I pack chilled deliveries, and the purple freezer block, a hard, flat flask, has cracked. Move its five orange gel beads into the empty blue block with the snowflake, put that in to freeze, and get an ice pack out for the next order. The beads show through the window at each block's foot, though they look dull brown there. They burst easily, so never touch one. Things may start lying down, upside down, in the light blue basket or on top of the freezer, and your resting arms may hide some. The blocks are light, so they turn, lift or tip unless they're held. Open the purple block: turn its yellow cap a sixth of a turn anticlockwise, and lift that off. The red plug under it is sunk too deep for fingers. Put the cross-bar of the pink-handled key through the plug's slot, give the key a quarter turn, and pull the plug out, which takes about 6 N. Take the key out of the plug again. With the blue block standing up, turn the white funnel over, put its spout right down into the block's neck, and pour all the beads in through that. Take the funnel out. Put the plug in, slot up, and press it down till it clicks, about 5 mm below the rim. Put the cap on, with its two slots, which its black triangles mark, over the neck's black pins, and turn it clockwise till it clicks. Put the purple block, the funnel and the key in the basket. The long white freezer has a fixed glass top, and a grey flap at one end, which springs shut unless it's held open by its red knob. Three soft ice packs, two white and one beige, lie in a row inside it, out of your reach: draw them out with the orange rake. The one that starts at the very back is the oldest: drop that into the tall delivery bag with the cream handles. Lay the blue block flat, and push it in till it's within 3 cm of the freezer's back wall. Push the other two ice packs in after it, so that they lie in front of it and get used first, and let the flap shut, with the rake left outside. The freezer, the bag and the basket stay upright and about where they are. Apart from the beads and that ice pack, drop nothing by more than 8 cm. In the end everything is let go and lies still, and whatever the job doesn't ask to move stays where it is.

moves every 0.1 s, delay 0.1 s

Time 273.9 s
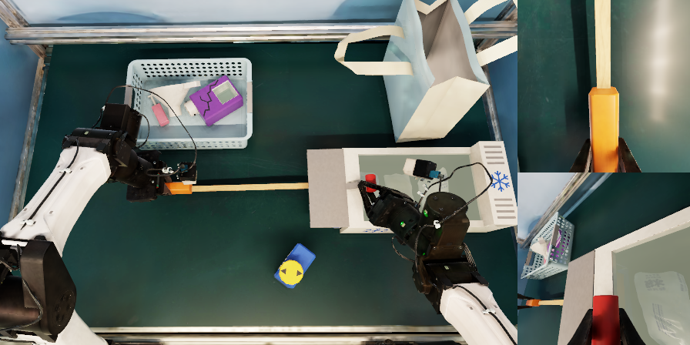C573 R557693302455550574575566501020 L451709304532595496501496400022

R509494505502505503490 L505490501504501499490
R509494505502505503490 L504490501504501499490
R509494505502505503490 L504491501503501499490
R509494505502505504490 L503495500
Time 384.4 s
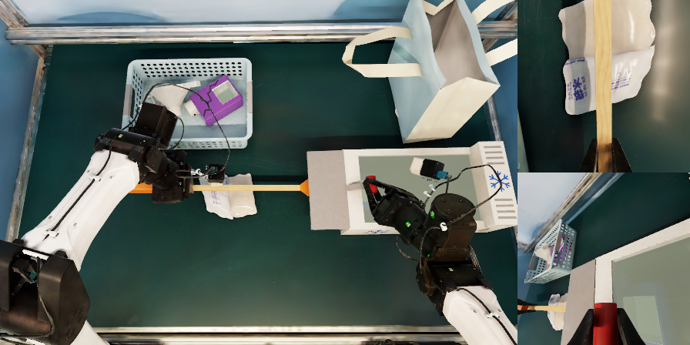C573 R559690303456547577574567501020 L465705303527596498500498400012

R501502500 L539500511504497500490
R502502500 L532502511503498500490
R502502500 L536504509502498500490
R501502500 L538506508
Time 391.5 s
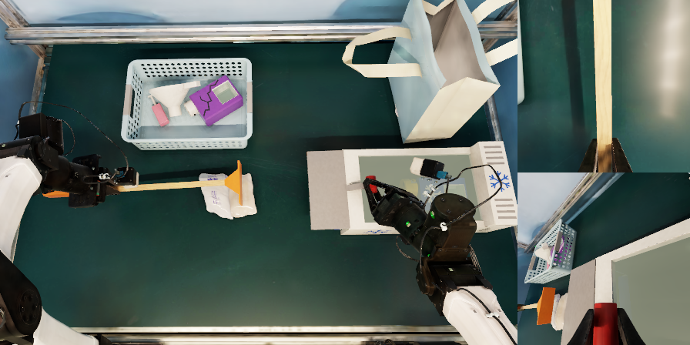C573 R559690303456547577574567501020 L421706303535594505504504400012

R501502500 L486487479495498506490
R501502500 L493489479495498506490
R502502500 L497490481495499505490
R502502500 L501493482495499504490
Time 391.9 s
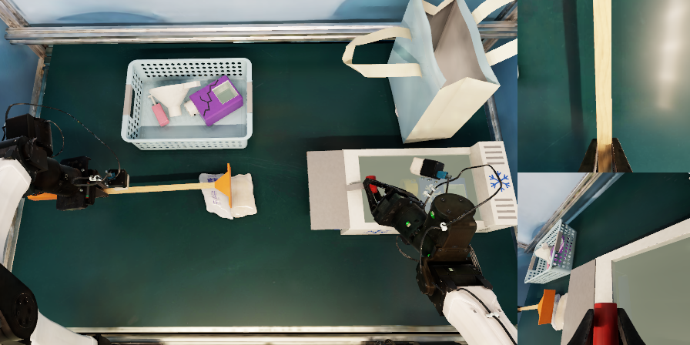C573 R559690303456547577574567501020 L416705301528596505506503400012

R502502500 L502495482494499502490
R501502500 L503495483495499501490
R502502500 L504495483495500500490
R501502500 L505494484496500500490
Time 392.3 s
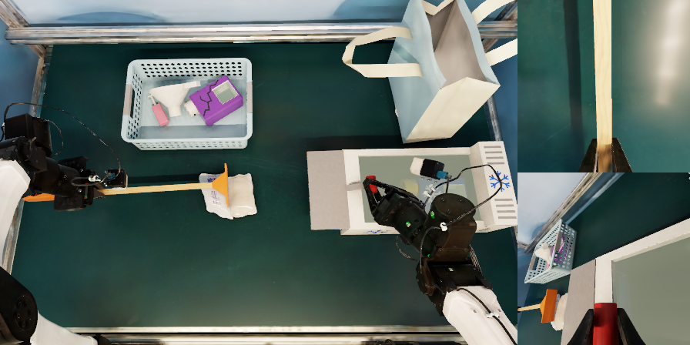C573 R559690303456547577574567501020 L415704300525597504507503400012

R501502500 L505495485496500499490
R501502500 L504498488497500499490
R501502500 L502501492
R501502500 L501503496
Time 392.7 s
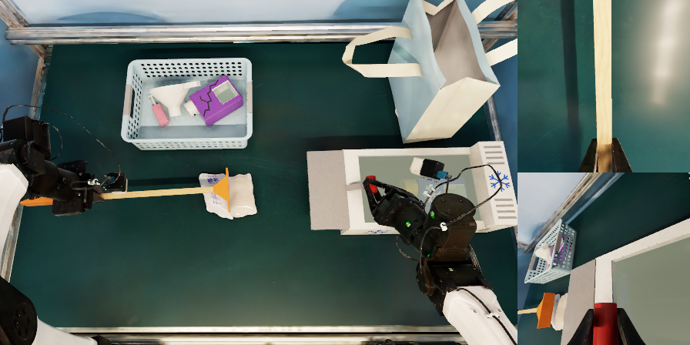C573 R559690303456547577574567501020 L416702297525597502507500400012

R502502500 L500502499
R502502500
R501502500
R501502500
R501502500
R502502500
R502502500 L500502502500500501490
R501502500 L501503502500500503490
R501502500 L502503503501500505490
R502502500 L502503504501500506490
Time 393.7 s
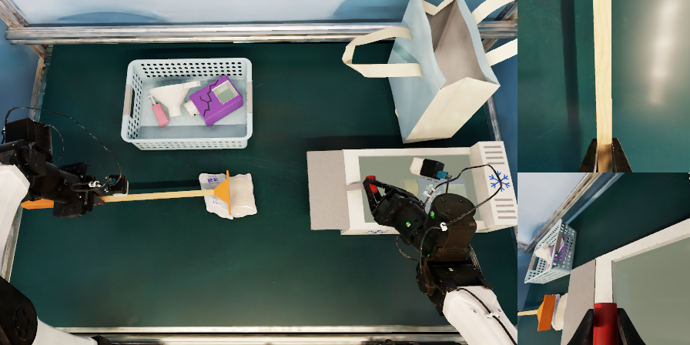C573 R559690303456547577574567501020 L416703296525597500507499400012

R501502500 L502501504501500507490
R501502500 L500498505502499508490
R501502500 L498498504502499509490
R501502500 L497499503501499509490
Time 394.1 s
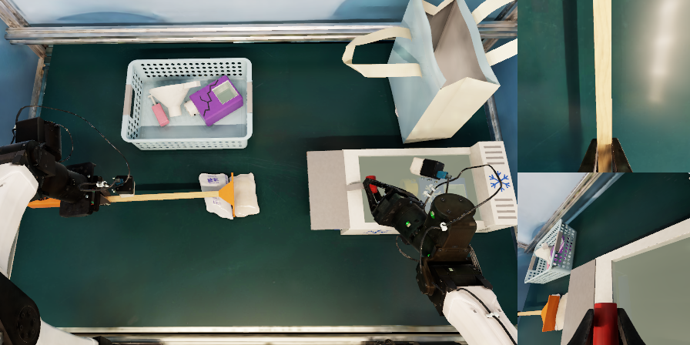C573 R559690303456547577574567501020 L419704296523597500506499400012

R502502500 L494500501500499508490
R501502500 L492500500499499507490
R501502500 L495505503499500505490
R502502500 L499510506500501503490
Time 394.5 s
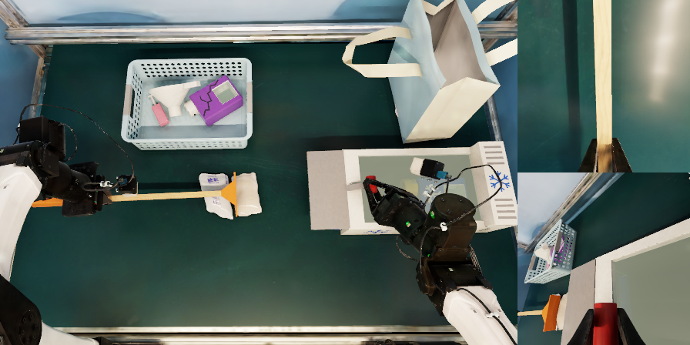C573 R559690303456547577574567501020 L420703297521598501506499400012

R501502500 L504512511501503501490
R501502500 L508515516502505499490
R501502500 L516518515500504498490
R502502500 L522520514499503498490
R501502500 L532513511
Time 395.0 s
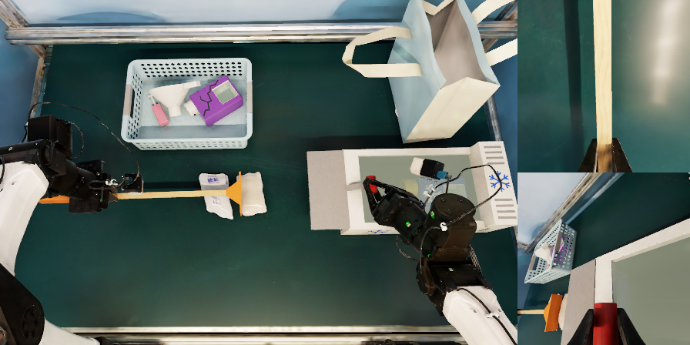C573 R559690303456547577574567501020 L423705299524597501504500400012

R501502500 L538508509
R502502500 L542505507
R501502500 L543504506
R501502500 L529504505500497501490
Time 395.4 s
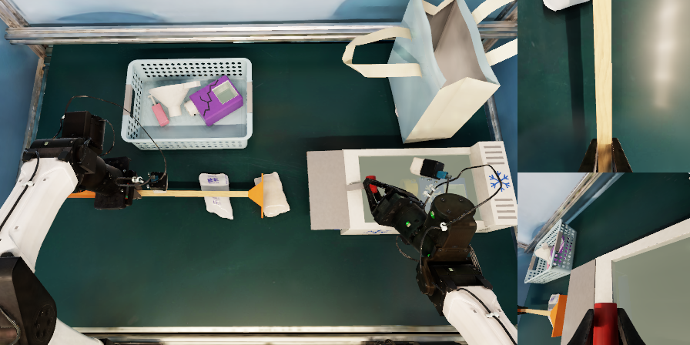C573 R559690303456547577574567501020 L437706300525597500499500400012

R501502500 L528503508501496501490
R502502500 L530502511501496502490
R502502500 L525502511501497502490
R502502500 L531502512502497502490
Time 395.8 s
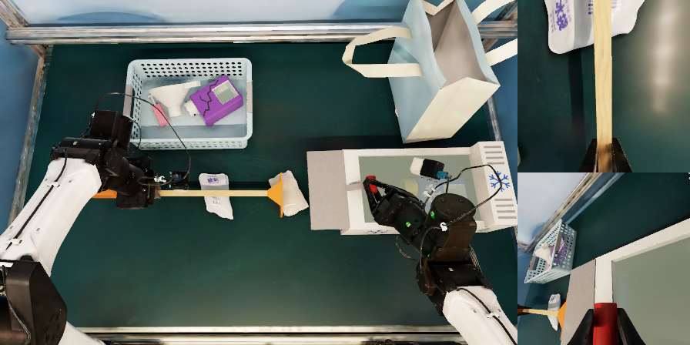C573 R559690303456547577574567501020 L447706300525597499500499400012

R501502500 L533503512502497503490
R501502500 L537504512501497503490
R501502500 L540504512501497503490
R502502500 L540505511501497503490
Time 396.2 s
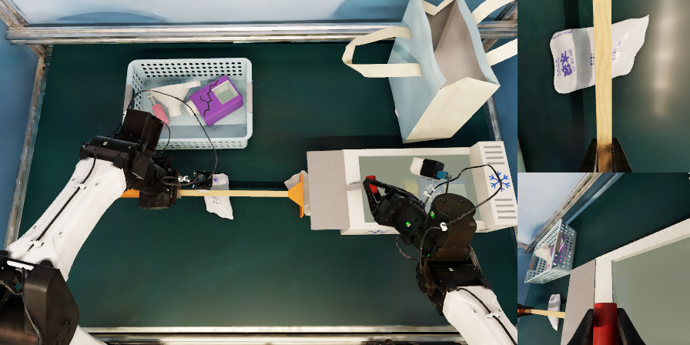C573 R559690303456547577574567501020 L459706301524597499499500400012

R502502500 L539505510501496503490
R502502500 L532505509500496503490
R501502500 L525505509500496503490
R501502500 L512506508500496503490
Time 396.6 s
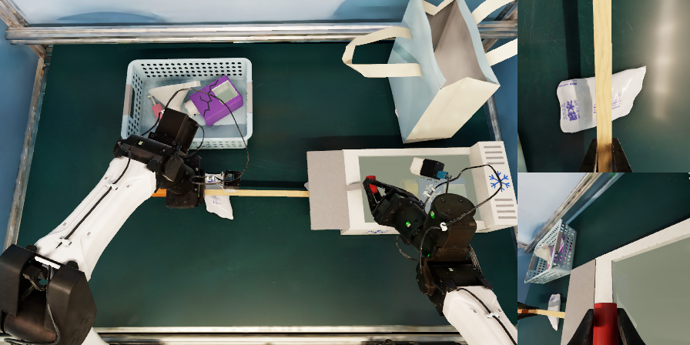C573 R559690303456547577574567501020 L471705301524597499499500400012

R502502500 L504507507500497503490
R501502500 L499506504500497503490
R502502500 L497505502499498503490
R502502500 L492505501500499500490
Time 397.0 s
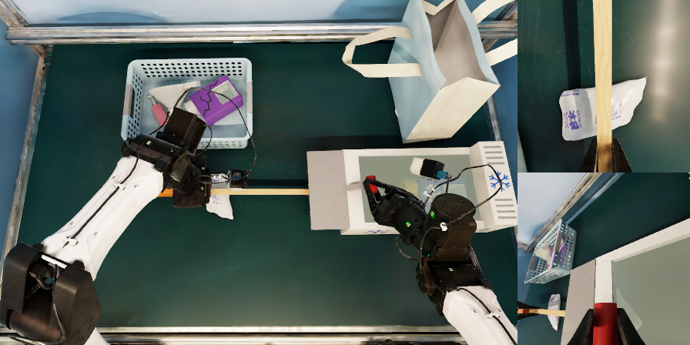C573 R559690303456547577574567501020 L473705301524597499500499400012

R501502500 L487506500500499497490
R501502500 L473506499501500497490
R502502500 L460503500501500497490
R502502500 L462499502503501498490
R501502500 L462497502502502497490
